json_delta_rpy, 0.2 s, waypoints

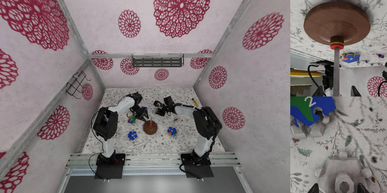R 386 -63 39, 29 55 -78, 87 -49 -1, 49. L 260 45 121, -34 -60 -72, 87 -49 0, 36. Camera -56 59 799, 64 0 -77, 0 -100 0

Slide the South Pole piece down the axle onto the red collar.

{"right": {"position": {"x": 9.4, "y": 3.3, "z": 0.2}, "rotation": {"roll": 0.2, "pitch": -1.0, "yaw": -1.5}, "grip": 0.51}, "left": {"position": {"x": 0.1, "y": 0.2, "z": 0.2}, "rotation": {"roll": 0.0, "pitch": -0.1, "yaw": -0.1}, "grip": 0.39}}
